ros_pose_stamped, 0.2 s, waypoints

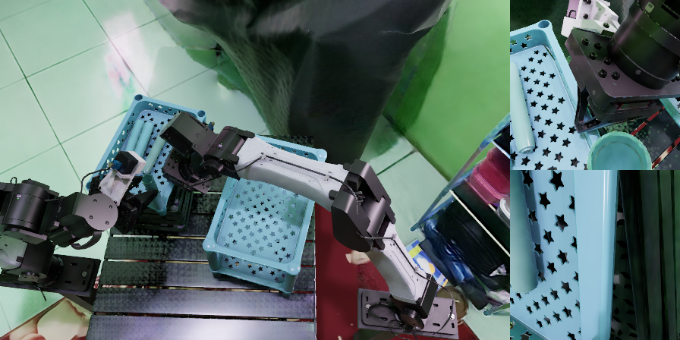R 199 134 139, 10 56 -82, -15 -80 -57, 12. L 132 164 225, 72 -44 -53, -56 -83 -6, 42. Camera -216 -87 984, 48 5 -88, 11 -99 0
right_pose: {position: {x: 0.1991, y: 0.1343, z: 0.1386}, orientation: {x: -0.950, y: 0.088, z: -0.024, w: 0.300}}
right_gripper: {position: 0.0123}
left_pose: {position: {x: 0.1320, y: 0.1639, z: 0.2248}, orientation: {x: 0.832, y: -0.269, z: 0.471, w: 0.115}}
left_gripper: {position: 0.0424}

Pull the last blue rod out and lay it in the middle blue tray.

right_gripper: {position: 0.0000}
left_pose: {position: {x: 0.1296, y: 0.1539, z: 0.2324}, orientation: {x: 0.826, y: -0.274, z: 0.471, w: 0.143}}
left_gripper: {position: 0.0435}
